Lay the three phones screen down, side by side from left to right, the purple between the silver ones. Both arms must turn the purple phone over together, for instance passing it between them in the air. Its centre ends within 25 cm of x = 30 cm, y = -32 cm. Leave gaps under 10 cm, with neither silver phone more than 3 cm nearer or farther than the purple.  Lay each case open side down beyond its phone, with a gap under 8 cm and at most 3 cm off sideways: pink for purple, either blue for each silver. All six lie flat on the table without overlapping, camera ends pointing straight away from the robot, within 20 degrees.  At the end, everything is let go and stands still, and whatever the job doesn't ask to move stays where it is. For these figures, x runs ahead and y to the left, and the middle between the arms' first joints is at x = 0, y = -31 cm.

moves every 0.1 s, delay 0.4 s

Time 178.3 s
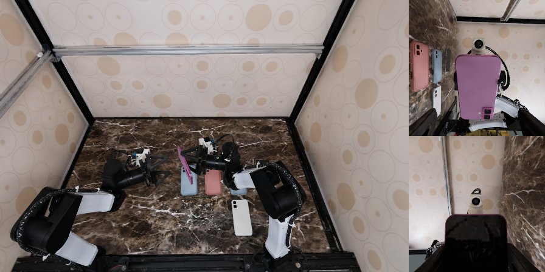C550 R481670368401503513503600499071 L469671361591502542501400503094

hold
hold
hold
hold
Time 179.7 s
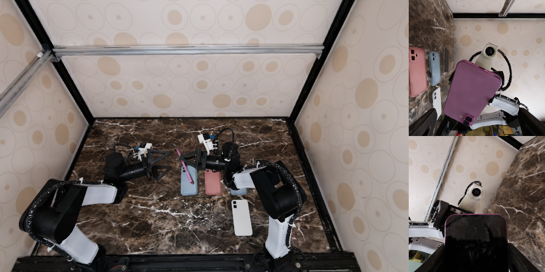C550 R481671368401504514511585551071 L470669366593500536501400499094

R500499500555500492490 L495506506495511501500
R501499500551501493490 L495508505494510501500
R500499500550500493490 L495507509494510501500
R501499500537501495490 L494507506495507501500
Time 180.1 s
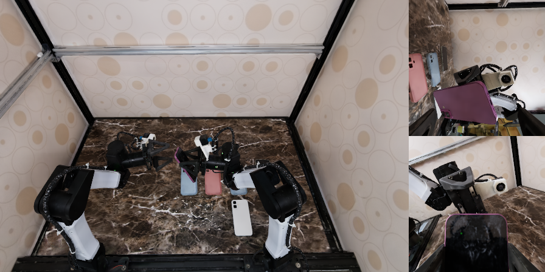C550 R481671368401504515516526595071 L470668375597499524500400496094

R501499500535501496490 L494507504495507501500
R501499500535501496490 L494507503494507501500
R501499500537500495490 L494507506494507501500
R501500500538500495490 L493507506494507501500
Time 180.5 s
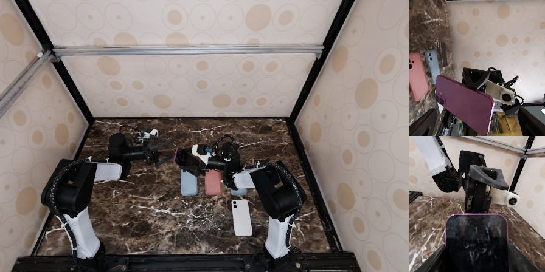C550 R481672368401503516515478596071 L470668378599499515500400496094

R500501500528500496490 L493508503494505501500
R500501500540500494490 L494508502494506501500
R500501500554500492490 L494508502494507501500
R500500500567500490490 L494507502494505501500
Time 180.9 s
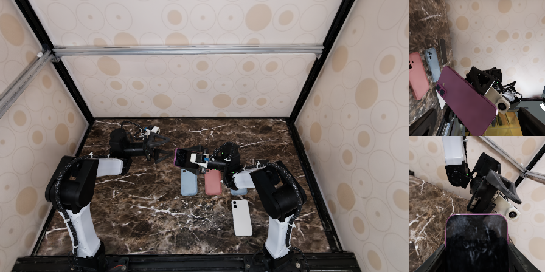C550 R481671368401502516513446583071 L470668380600499509500400496094

R500500500574500489490 L493508500494503501500
R500501500555500492490 L493508498493502501500
R500501500535500495490 L493507498494501500500
R500501500518500498490 L494506499494501500500
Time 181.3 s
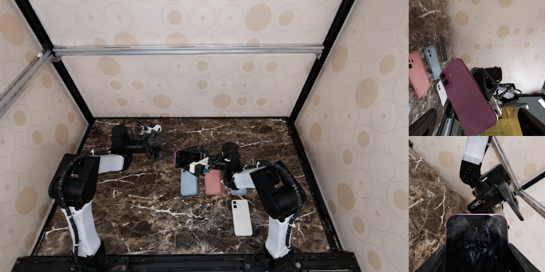C550 R481671369401501516508417555071 L470668382600500503500400496094

R500501500509500499490 L494506499494501500500
R500501500505500500490 L495506499495500501500
L497504499496500501500
L499503498
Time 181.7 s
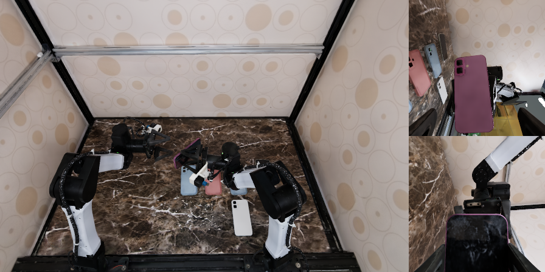C550 R481671369401500516501400507071 L470668382600500502500400496094

hold
R500503500 L500498498
R500503500 L500497499
R500504500 L500497499
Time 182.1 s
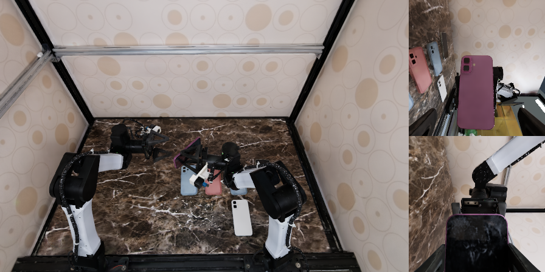C550 R481671369401500516500400500071 L468670382600500502500400501094

R500504500 L500496499
R500504500 L500496499
R500504500 L500496499
R500502499 L500496499
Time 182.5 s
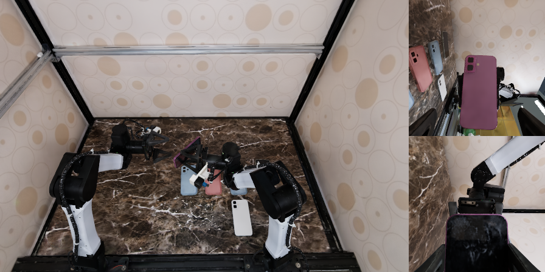C550 R481670369401499516501400499071 L468671382600501502501400502094

L500497499
hold
hold
hold
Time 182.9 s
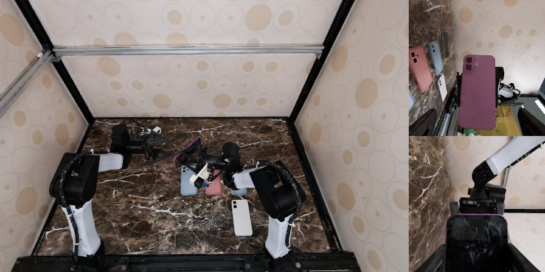C550 R481671369401499516501400500071 L468671382600501502501400502094

hold
L515501497
L529501494500501500500
L527500495
L534500493
L535501494499499500500
L531502496
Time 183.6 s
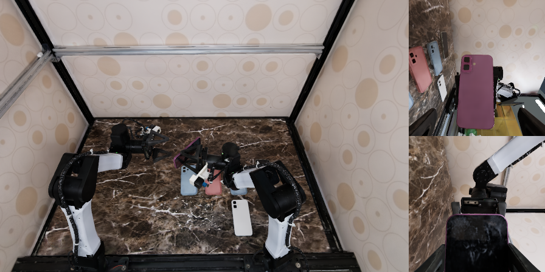C550 R481671369401499516501400500071 L469670382600501502501400501094

L527502496
L521502498498498500500
L518503499
L518502498
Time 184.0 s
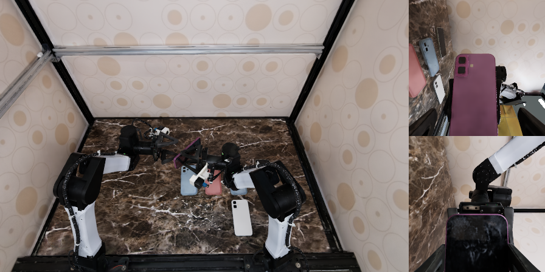C550 R481671369401500516501400501071 L479670379600501498501400500094

L518503498
L513503499
L509503501
L505503502499499499460
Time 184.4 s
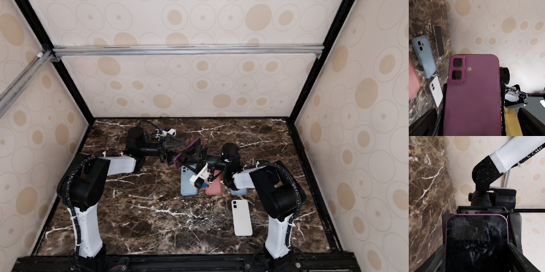C550 R481671369401500516500400501071 L485669377600501498501400500094

L505503502499499499460
L505502501500499499476
R500504501 L505501501500500499482
R500504501 L505501501500500499482
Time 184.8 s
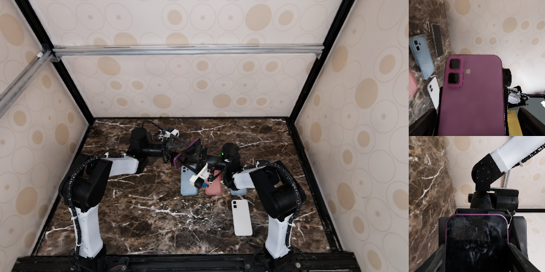C550 R481671369401499516501400500071 L488670376600501499501400500085

R500503501 L504500501501500499482
R500502501 L504499501
L503499500
R499501501499500500524 L503498500
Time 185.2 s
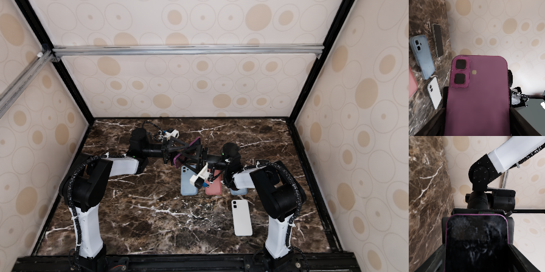C550 R481670369401499516501400499071 L488670376600501499501400502071

R499501500499500500524 L503498500
R499501500500500500519 L502498500
L497500503
L495500504
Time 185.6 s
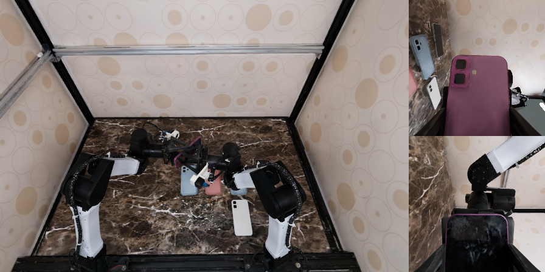C550 R481671369401499516501400500073 L488671376600501499501400502071

L496500503
R505501500 L491500503
R511501499 L486500502
R524502498496504500500 L478503500501498505490
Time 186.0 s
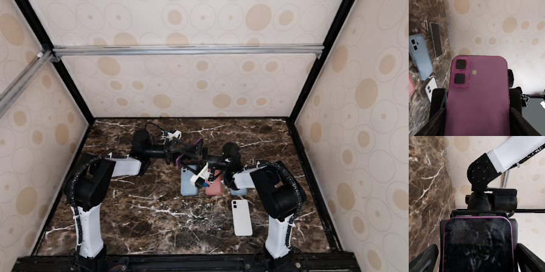C550 R481671369401499516501400500094 L490670375600500498500400501071

R535502495492508501500 L473506495503497510490
R543499497488513502500 L479509485504495516490
R543494500487515504500 L488510475506495519490
R536495504486517504500 L501519469507494522490
R531499506484518504500 L508530466505493525490
R528502507482519504500 L515537463503493526490
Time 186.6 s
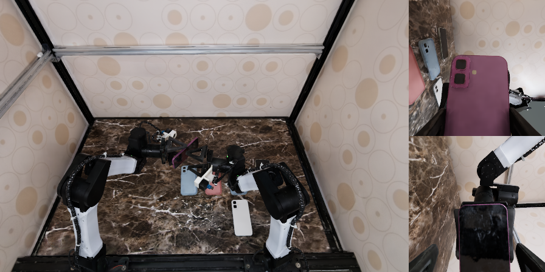C550 R488674368402502521499400508094 L485672377600505502506400500071

R528505508481520504500 L515536464503492526490
R529507509480521503500 L512531468505491526490
R529509508479521503500 L510527471507490526490
R530510508478521503500 L509525473508489525490
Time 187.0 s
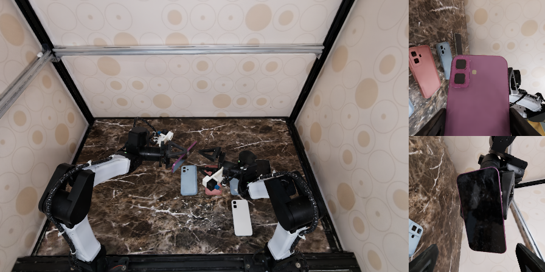C550 R498674369407504536504403522094 L485674371597524510525404491071

R531512508478521503500 L508525474508489525490
R531514508477521503500 L507526475508488525490
R531516507477521503500 L506525477508488525490
R531517505477521503500 L505524478508487525490
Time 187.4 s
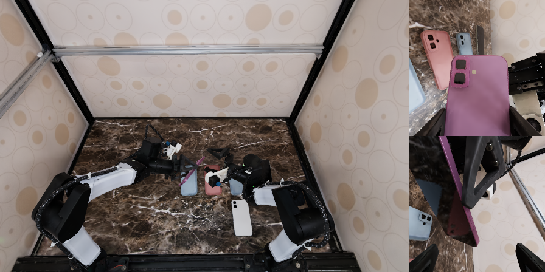C550 R506675371416510553513408537094 L492682361587547517549413488071

R531513506478522503500 L504524476507487525490
R532508507481522503500 L505524474506487525490
R532503509483522504500 L506526473505488525490
R531505509481522504500 L505526480507486525490
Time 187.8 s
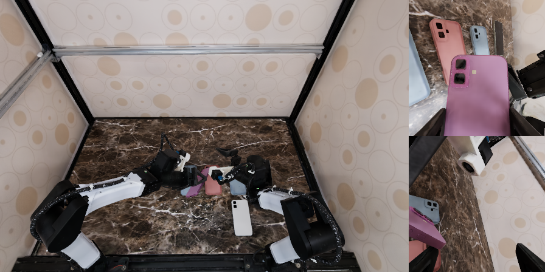C550 R514679372427521565523418552094 L499688353572563529569429484071

R530506509480521504500 L503524485508484525490
R529505508481521504500 L502521486510484525490
R530505507481521503500 L501520485510484525490
R529506506480521503500 L498520484511484526490
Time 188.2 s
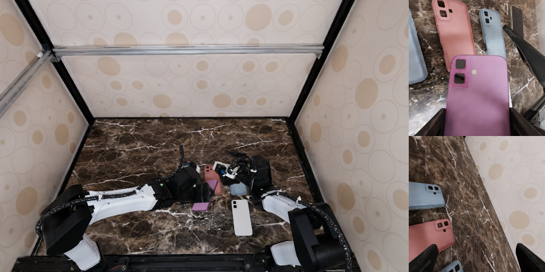C550 R523683374442535573536430562094 L505695342554576537584448484071

R530505506480521503500 L495520485511484527490
R530505505481521504500 L489521488511484528490
R530508503480521504500 L484521492511484528490
R529511502479521503500 L476522499510486524490
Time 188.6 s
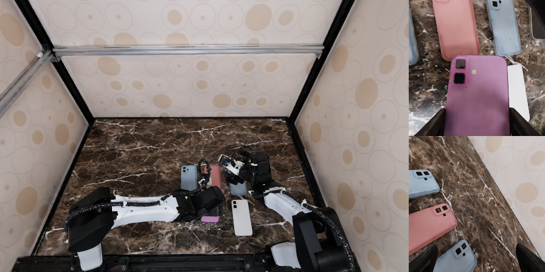C550 R530686376456549576550443565094 L513701334534582546594468487071

R528513502478521503500 L471523503509489519490
R529514501478521503500 L469522505507492515490
R529514500478521503500 L474521505506495511490
R529513500478520503500 L477519505505496509490
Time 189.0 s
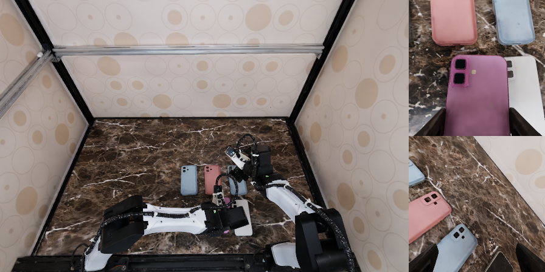C550 R539687378471561573565456562094 L520708328513583554599487495071

R528513499479520504500 L478518504505496509490
R528513498479520504500 L478514504505497509490
R527514497478520504500 L478511504504497509490
R527513497478520503500 L478510502503497509490
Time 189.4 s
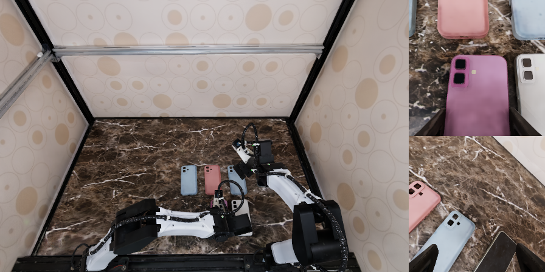C550 R547690380484575565578469555094 L518714328505582557600494499071

R526512496478520503500 L477510501503497510490
R527513494477520503500 L477510501503497510490
R527513493477520504500 L477510501503497510490
R526513492477521504500 L478509500502498509525
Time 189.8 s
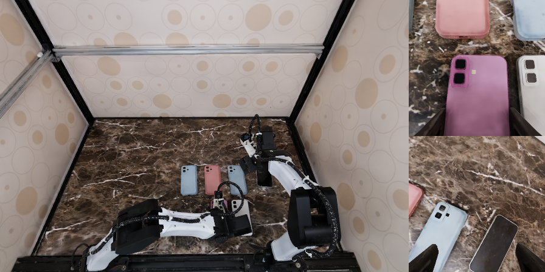C550 R555693382493585552588481543094 L518715329505581558600494500071

R525513490476520504500 L482508499500499508525
R524513489476520504500 L488493498500500505519
R524513488476520504500 L495477499
R518513485478518503500 L497467499
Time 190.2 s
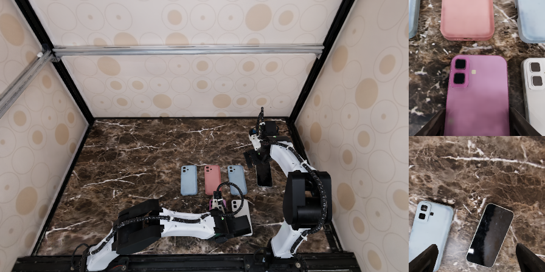C550 R563695384500593536596490527094 L516716330502580560600496502073

R512512484480514503500 L500459498
R506510483483511503500 L504454499
R504508485486509503500 L506454500500501496500
R505506486488508502500 L506459500500501496500
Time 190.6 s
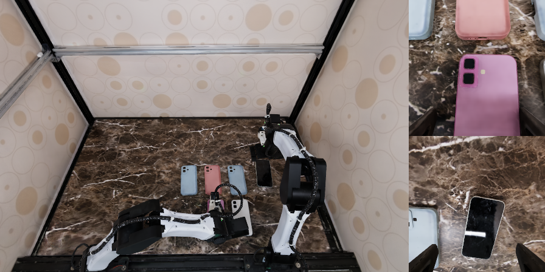C550 R570698386503598518600496509094 L512716329496579561600503503094

R504505487490505502500 L505468500500501496500
R503507489492504502500 L505475500500501496500
R503510489492503502500 L505478500500501495500
R503512490493502501500 L507478500500501494500
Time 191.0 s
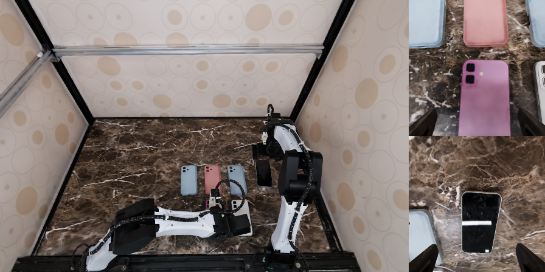C550 R572700385502600506600498498094 L511709329494580560600506503094

R502513490493502501500 L508478500500501494500
R502513491494502501500 L508478500500501494500
R502514491494501502500 L508481500500501494500
R502513490494501502500 L506488500500500496500
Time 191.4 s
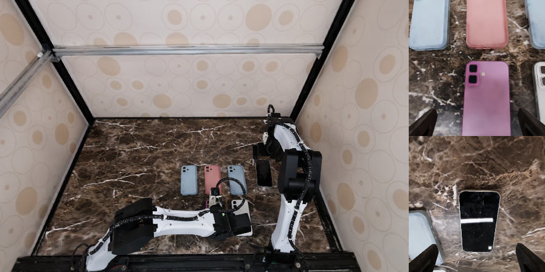C550 R572702385502600503600498495094 L510708329492580560600507503094

R502512490494501502500 L503497499
R501510489494500502500 L501503499
R501510489494500502500 L500505499
R501510489494500502500 L500505499
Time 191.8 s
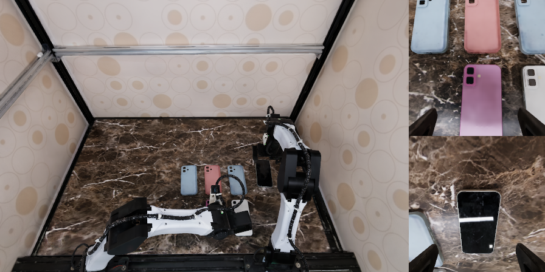C550 R573703385502600502600498494094 L512702329496579561600502503094

R501510489494500502500 L500505499
R500509489495500501500 L500505499
R499506492496500501500 L500505499
R499502495 L500505499
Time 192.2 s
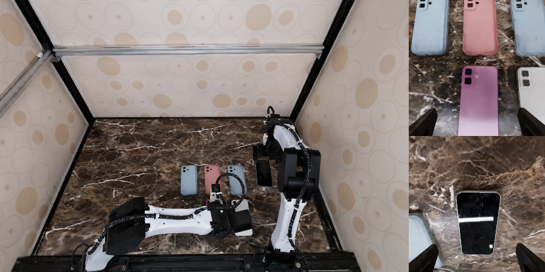C550 R573704385502600502600498493094 L512701329497579561600501503094

R499499498 L500504499
R499499499 L500504500
L500504500
L500503500
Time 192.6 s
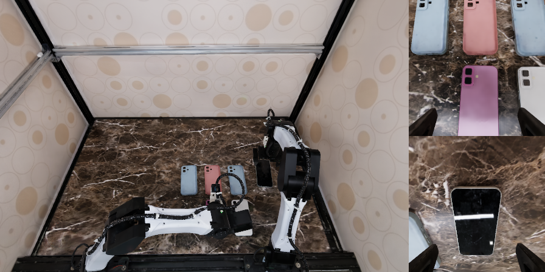C550 R573706383502600498600498493094 L512701329497579561600501503094

hold
hold
hold
hold
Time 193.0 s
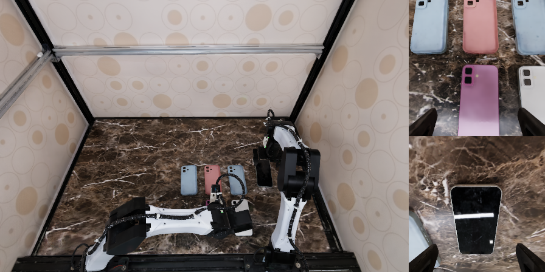C550 R573706382502600497600498493094 L512702329497580560600502503094

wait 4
R500498501
hold
R500509503
R501517505
R501518505
R500520504
R500519502
R500520501
R500518499
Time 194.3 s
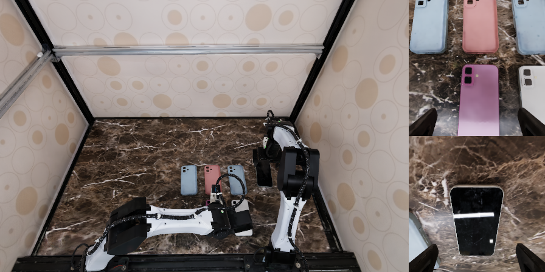C550 R573708383502600496600498493094 L512702329497580560600502503094

R500516499
R500515498
R500515498
R500516497
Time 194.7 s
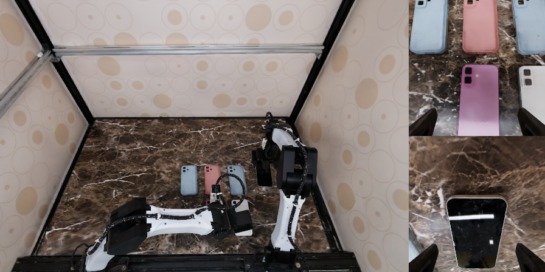C550 R573712384502600497600498493094 L512702329497580560600502503094

R500516497
R500514497
R500511497
R500508497
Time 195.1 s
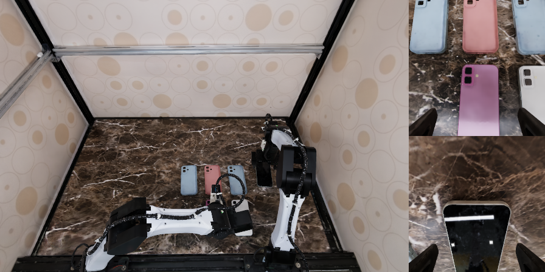C550 R573716385502600497600498493094 L512702329497580560600502503094

R500507496
R500507496
R500505496
R500503498
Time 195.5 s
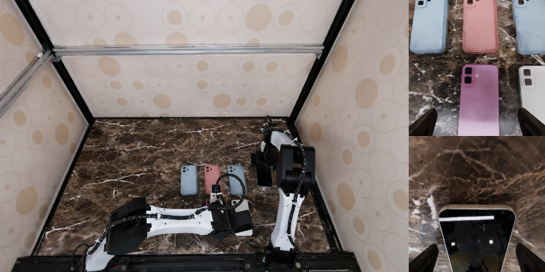C550 R573717385502600497600498493094 L512702329497580560600502503094

hold
hold
hold
R500500499500500500460
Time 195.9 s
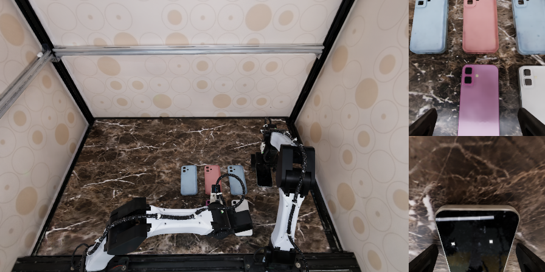C550 R573719384502600497600498493094 L512702329497580560600502503094

R500500499500500500460
R501500499500500499477
R502500499500500499482
R502500499500500499482
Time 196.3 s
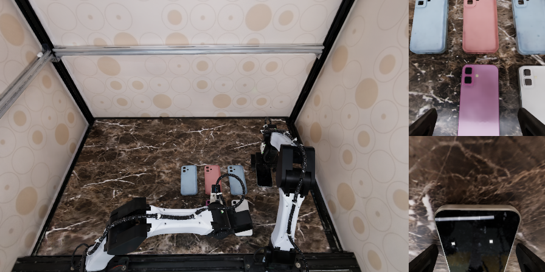C550 R573719384501600497600499493085 L512702329497580560600502503094

R502500499500500499482
R501491499 L498498501499502495500
R502482499 L496497503497503491500
R499467499501500501490 L491492505496505485500
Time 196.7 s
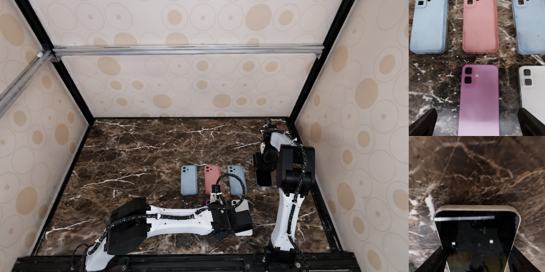C550 R573719384500600497600500493071 L512702329497580560600502503094

R497453499503500504490 L491482508495506480500
R497449501504500505490 L496478511496505479500
R489441502510500510490 L499477512496506477500
R480438500513500516490 L498481511496507477500
R479446499512500515490 L498486507496507482500
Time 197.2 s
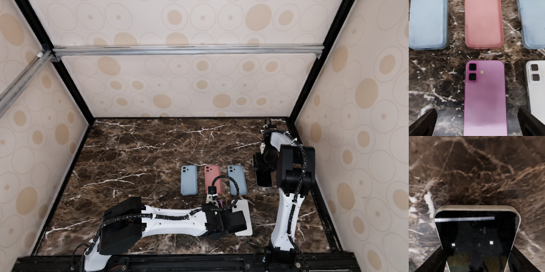C550 R573718383500600495600500493071 L509704328502582558600498500094

R471456494511499518490 L498481509496507479500
R464466490511499521490 L499478510496508476500
R457470488511499524490 L492477511496509474500
R454465492514499526490 L492473513496509471500
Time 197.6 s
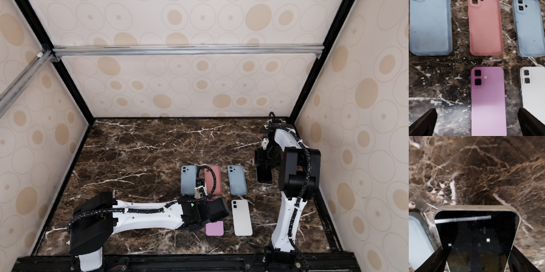C550 R570707383492600501599508493071 L503699332517583553598481498094

R452461499516499527490 L496471512496511470500
R452460501517499527490 L497471511496512470500
R450460500515499528490 L498469510497512469500
R448460499514498528490 L498469508498513469500
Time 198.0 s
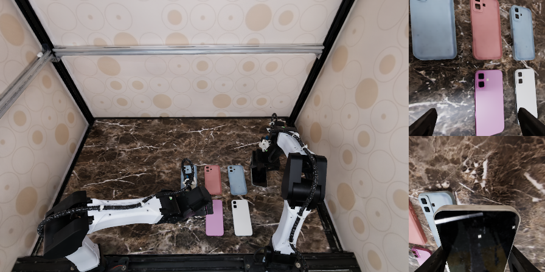C550 R562703376474596503596526494071 L497696335533581548593464497094

R447459498513498528490 L498467507498513469500
R448458498513498528490 L497465507499513468500
R448457497512498529490 L496463507500514468500
R449456498512497529490 L495463506500514468500
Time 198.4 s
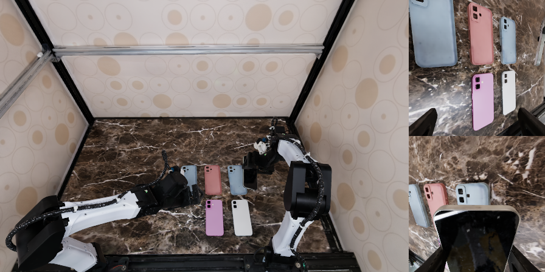C550 R550698372454588511588547496071 L491692339553574540582443498094

R449455498511497529490 L495461505501514468500
R449454497510497529490 L494460504502515468500
R450453496509497529490 L493459503502515468500
R451452496509497529490 L491458502502514467500
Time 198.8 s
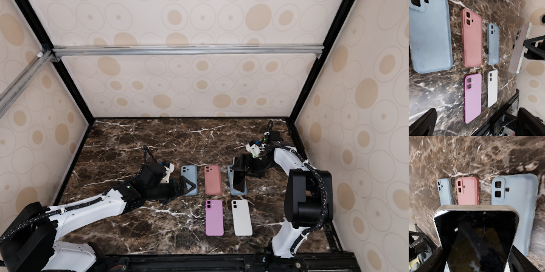C550 R537694368436575515576565500071 L485688344571562533565424501094

R451451496508497529490 L490461501502514468500
R452450496508497529490 L489465500501514469500
R452448496507497529490 L493467497501514470500
R453446496507496529490 L497467494503514470500
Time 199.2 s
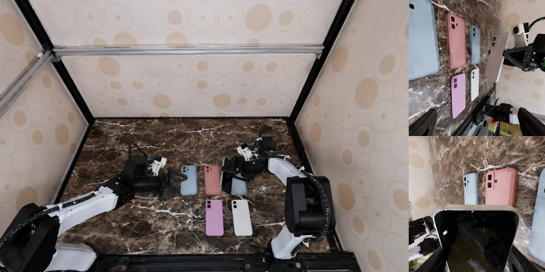C550 R524690364422560515561579501071 L480681348586543527544410502094

R466448501509496523490 L500470490505512477500
R469447501509497522490 L503471488508510484500
R472449501509497521490 L504471488510508489500
R471452496509496520490 L505478488510506492500
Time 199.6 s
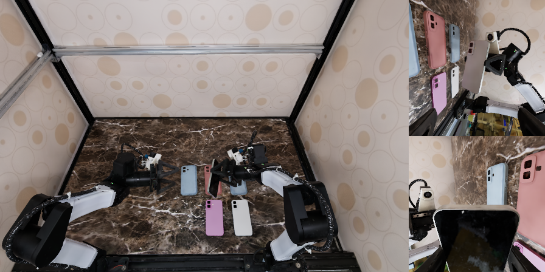C550 R511687360411544515544590498071 L477677352596520521519402507094

R477455497509496516490 L503486490507505494500
R480458500509497515490 L504491490506504496500
R483462500508497514490 L503493490506504497500
R483467499507497514490 L503493489506504497500
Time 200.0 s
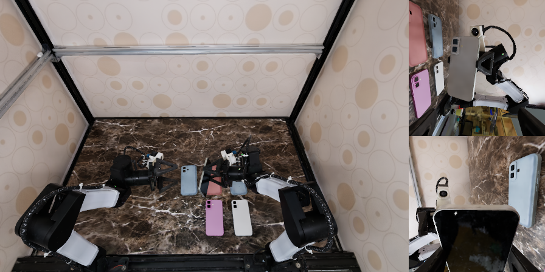C550 R503683358406530515530595495071 L478673352599506516505400507094

R484470499507497513490 L502494490506503497500
R486470499508498512490 L502494491506503497500
R488469500509498510490 L501496492505502498500
R489468500508499512490 L501496492505502498500
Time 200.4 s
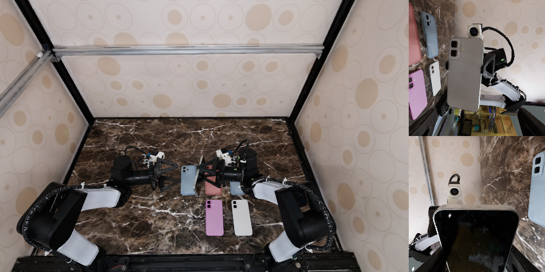C550 R498678357403520514520598495071 L479671351599504515503400506094

R489470501507500513490 L500496493505502498500
R490473501507500512490 L500496493505502498500
R493472502508500509490 L500495494505502498500
R495470503511500508490 L500495495505502498500
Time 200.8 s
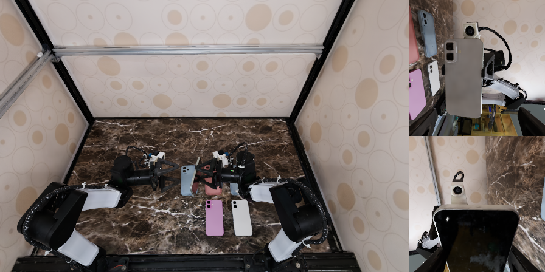C550 R495676356402514513513599492071 L480671351599503514502400505094

R496471503511500507490 L500496496503502499500
R496473503511500506490 L500498497
R496475502510500505490
R497478502509500504490
